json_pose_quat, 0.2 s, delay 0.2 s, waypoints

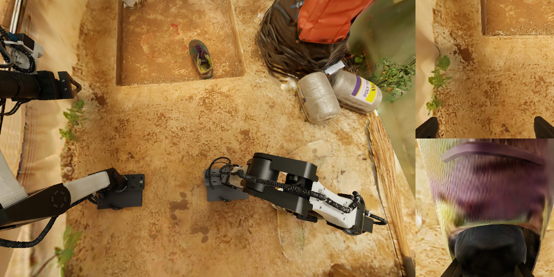R -114 -478 82, 1 -1 -100, -97 25 -1, 43. L 277 277 313, 49 0 -87, 2 -100 0, 94. Camera -10 -123 744, 25 -5 -97, -6 -100 3
{"right": {"position": [-0.114, -0.478, 0.082], "rotation": [0.001, -0.611, 0.792, -0.008], "gripper": 0.043}, "left": {"position": [0.277, 0.277, 0.313], "rotation": [0.000, -0.968, -0.008, -0.253], "gripper": 0.094}}

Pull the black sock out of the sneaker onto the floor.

{"right": {"position": [-0.117, -0.476, 0.075], "rotation": [0.002, -0.617, 0.787, -0.001], "gripper": 0.000}}
